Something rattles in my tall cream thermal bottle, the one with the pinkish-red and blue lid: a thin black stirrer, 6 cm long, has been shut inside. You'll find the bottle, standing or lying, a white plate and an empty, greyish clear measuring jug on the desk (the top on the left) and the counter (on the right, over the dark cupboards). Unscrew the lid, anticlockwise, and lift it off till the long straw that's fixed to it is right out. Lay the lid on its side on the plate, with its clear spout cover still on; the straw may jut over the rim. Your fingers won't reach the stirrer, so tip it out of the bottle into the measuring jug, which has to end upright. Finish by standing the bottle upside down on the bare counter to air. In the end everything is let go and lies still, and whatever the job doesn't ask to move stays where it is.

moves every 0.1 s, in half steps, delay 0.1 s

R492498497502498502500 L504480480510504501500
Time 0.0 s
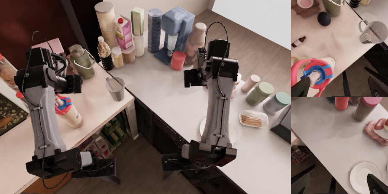C558 R557646359499588547600498505092 L422646351494588548600502508092

R483496494503496504500 L509460463520508502500
R473492489505494509500 L508452436526512505500
R462488483507490511500 L502450420528512505500
R456484480506488513500 L502462420524514505500
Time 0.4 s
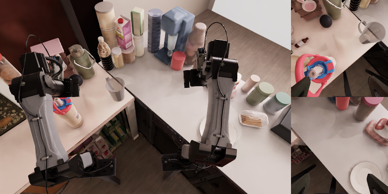C558 R555646359497588548600499507092 L421640342492583556600504508092

R450484478508488515500 L497488429520514502500
R446484477508488517500 L492508433514512500500
R454486480506490517500 L498512451510514499500
R452484478506490517500 L498518464516516500500
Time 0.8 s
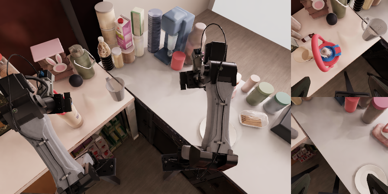C558 R549644356490586551599504513092 L417641328490580560599503512092

R449486475506490519500 L494526465518514498500
R439482470507486521500 L486542466524512499500
R437480468509486523500 L483544478534514502500
R439480468507486523500 L481546490539516507500
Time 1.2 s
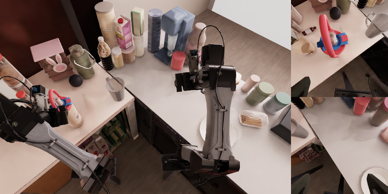C558 R542642353480583553597511520092 L412650320490576564598498518092

R441482471507486523500 L478546499543518511500
R447484475505486523500 L477540505542518515500
R450484478505488521500 L475540509542516519500
R454482480505488521500 L474544511542514521500
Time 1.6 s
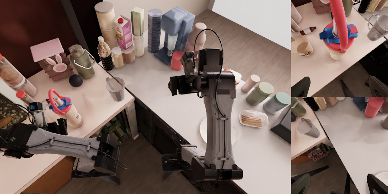C558 R535639349470579553595518527092 L408662317492566575599494516092

R456482478506488519500 L475550509540510519500
R458482479506488519500 L480554512538508517500
R458484479506488519500 L484556512536508517500
R460484479504488519500 L488556513534506514500
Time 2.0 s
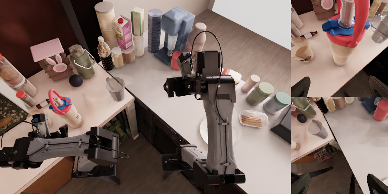C558 R529637347462575554592523533092 L404676317491554584599496513092

R461484477504488517500 L492558513535506512500
R460484479504488517500 L498560516535504510500
R463484477504490517500 L502556518535504508500
R472488482502492514500 L502526514527502507500
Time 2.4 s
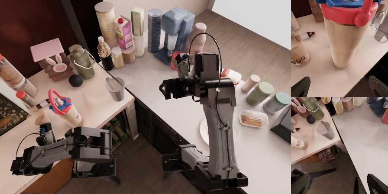C558 R524635344455571553588528538092 L404690319493543590599496510092

R474488483500492514500 L502516516527502507500
R474488485500492514500 L498514516529502512500
R472488484502492512500 L502518518529502508500
R476488483502492512500 L504512517526502505500
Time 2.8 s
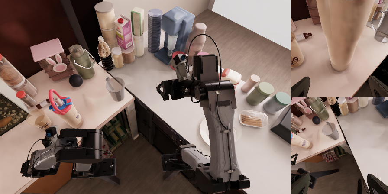C558 R522634343450569552586531541092 L405697320494534594600495508092

R480490483501494510500 L502504514524500505500
R480490485501494510500 L500498516524502505500
R480492485501492510500 L498496518526504505500
R480490485503492510500 L496492520526506505500
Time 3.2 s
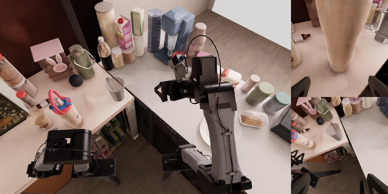C558 R520633342447567551584533543092 L405700322494527596600497507092

R480490485503492510500 L496492518526506505500
R480490485501494510500 L498492518526506505500
R484492486501494510500 L498490514521504507500
R487494490499496508500 L499484510518502504500
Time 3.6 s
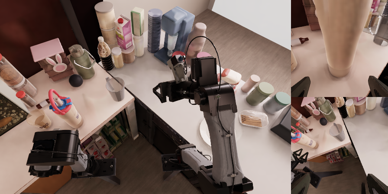C558 R518632340444565551582534546092 L405702324497520598600497503092

R489494491499496508500 L499482508514500504500
R491496493499498506500 L497484506511500505500
R491496493501498506500 L500484504512500503500
R493496493 L498482504510500501500
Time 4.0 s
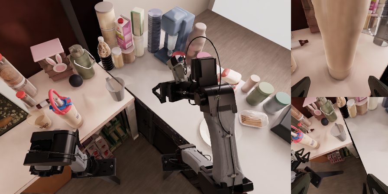C558 R517632340443565551581536546092 L405702324497517598600498503092

R493496493 L498486504508500503500
R495498495 L496490501506500503500
L498494502
L496498500
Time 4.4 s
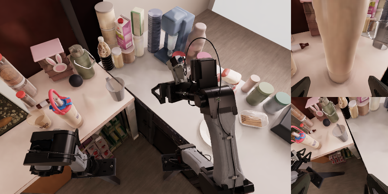C558 R517632339442564550580537546092 L405700325497513599600498503092

hold
hold
hold
hold
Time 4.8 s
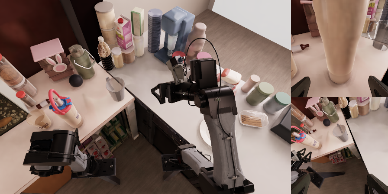C558 R517632339441563550580537547092 L405700325497513599600499503092

hold
hold
hold
hold
